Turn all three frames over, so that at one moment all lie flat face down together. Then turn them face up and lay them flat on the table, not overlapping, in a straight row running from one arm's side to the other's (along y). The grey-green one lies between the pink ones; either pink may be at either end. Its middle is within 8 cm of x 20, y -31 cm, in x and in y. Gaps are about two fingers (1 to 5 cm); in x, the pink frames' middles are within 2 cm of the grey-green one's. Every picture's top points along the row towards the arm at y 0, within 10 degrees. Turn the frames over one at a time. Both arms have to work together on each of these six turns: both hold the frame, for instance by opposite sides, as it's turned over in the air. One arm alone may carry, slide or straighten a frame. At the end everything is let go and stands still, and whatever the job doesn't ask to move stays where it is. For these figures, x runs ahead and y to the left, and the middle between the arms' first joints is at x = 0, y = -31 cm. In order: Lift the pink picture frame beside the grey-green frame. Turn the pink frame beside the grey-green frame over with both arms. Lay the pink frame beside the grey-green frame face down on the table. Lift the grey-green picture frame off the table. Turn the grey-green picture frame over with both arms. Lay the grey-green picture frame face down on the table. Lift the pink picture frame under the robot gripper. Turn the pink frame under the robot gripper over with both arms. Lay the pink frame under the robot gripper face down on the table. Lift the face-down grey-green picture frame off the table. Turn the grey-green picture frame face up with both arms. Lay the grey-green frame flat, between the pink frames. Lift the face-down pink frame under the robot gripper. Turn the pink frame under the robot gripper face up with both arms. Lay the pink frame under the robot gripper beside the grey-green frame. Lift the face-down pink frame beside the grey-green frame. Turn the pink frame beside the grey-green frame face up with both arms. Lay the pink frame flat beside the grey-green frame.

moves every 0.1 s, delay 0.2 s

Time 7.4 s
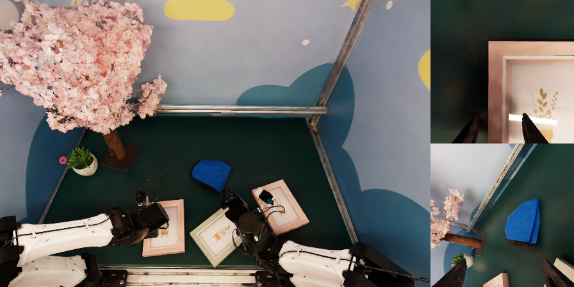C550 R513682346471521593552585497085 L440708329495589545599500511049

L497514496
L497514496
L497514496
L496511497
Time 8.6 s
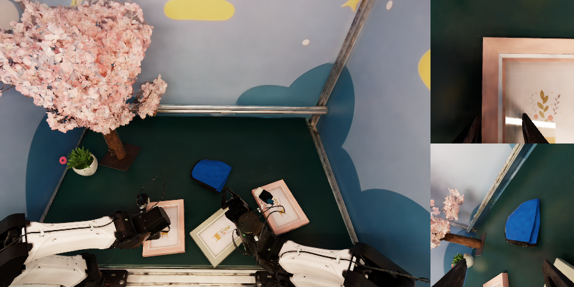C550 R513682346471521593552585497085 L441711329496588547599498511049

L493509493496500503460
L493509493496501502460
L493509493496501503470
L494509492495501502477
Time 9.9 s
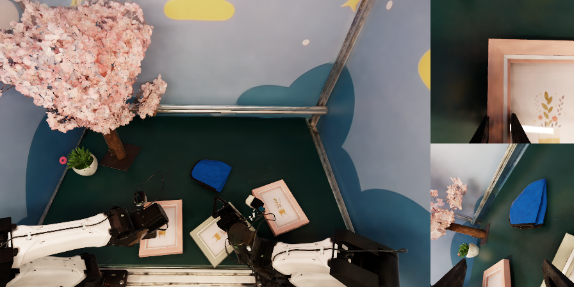C550 R505684339466520592546589498085 L438705328492589544599503511025

R477482486502504522500 L500456517502497496490
R479480487502504523500 L493464529502494497490
R477481486501503523500 L488469538502492497490
R484482491501504519500 L495475530502496497490
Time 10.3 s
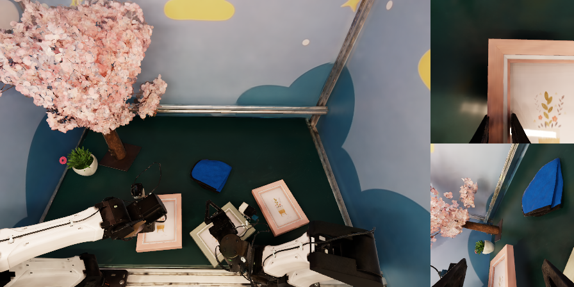C550 R496682333462513591532595500085 L438694330491590543599504513025

R484483491500503519500 L510471527503498496490
R482485488500502519500 L522465527503497496490
R476487483499500520500 L528459532504495496490
R483489489499500515500 L533456531505492495490
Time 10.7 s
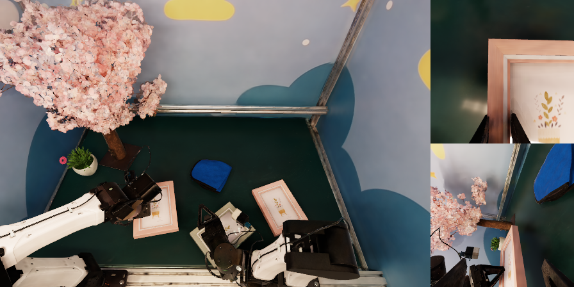C550 R489679328459506591516599501085 L434689338485590540597506522025

R493490497499502511500 L532458525505490495490
R501492502500503507500 L531459521504489496490
R501496502500502504500 L521468514505491497490
R500499502 L522471514505490498490
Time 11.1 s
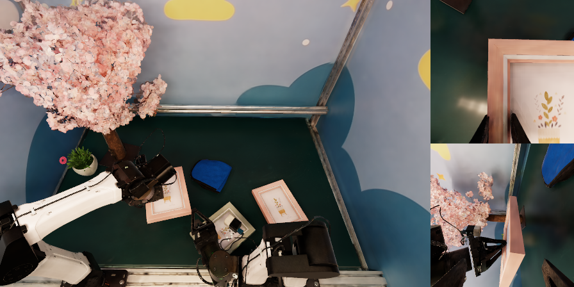C550 R484676324457501590503600501085 L445679346485591539596504527025

R500500501 L524472514505488499490
L524473515505489499490
L515478512506491498490
L502482506506494498490
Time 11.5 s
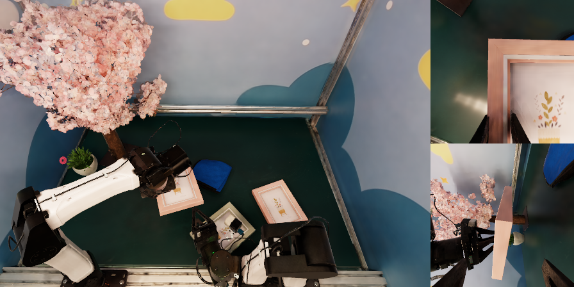C550 R484676325458499591500600501085 L456673351482591538593504536025

R497501508 L495485504505496499490
R494501514 L498485505505497498490
R488500524 L500485507506498498490
R484501528 L501485507506498498490
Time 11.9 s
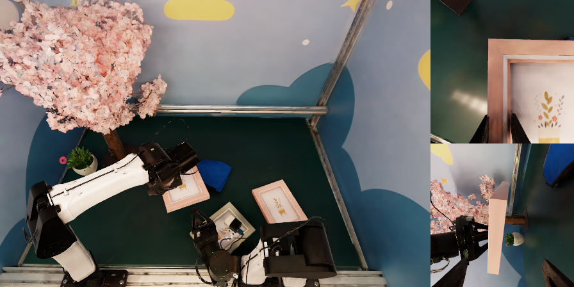C550 R484676326459499591500600501085 L456672351480591537592505539025

R482502526500497498500 L501486507506499498490
R483504518499496497500 L501489505505499498490
R486501512499495497500 L500493503503499498490
R488498509499495497500 L500495501
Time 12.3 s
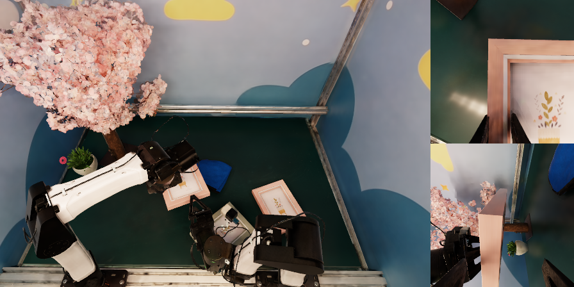C550 R481675335463498593498600501085 L456670352480590539591503541025

R491496508499496497500 L501495501
R492494507499497498500 L500496500
R494492505500497499500 L500497500
R495492505
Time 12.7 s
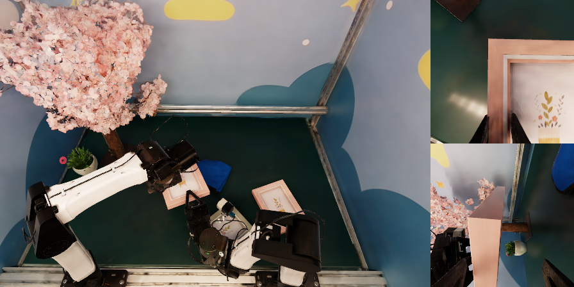C550 R478675339461500592501600500085 L456669352480589540591502541025

R495492505
R495491506
R496491504
R497494502500498500460
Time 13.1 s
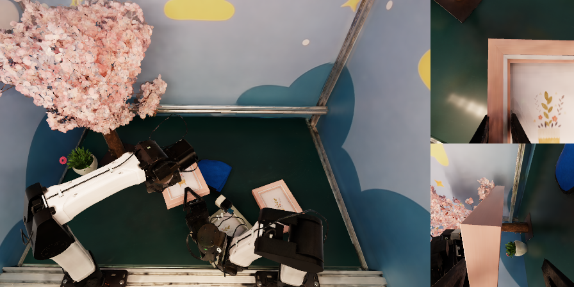C550 R477673341461500592501600500085 L456668352480589541591501541025

R498495500500498500460
R499495500500498500460
R499495500500498500460
R500499500500498499464
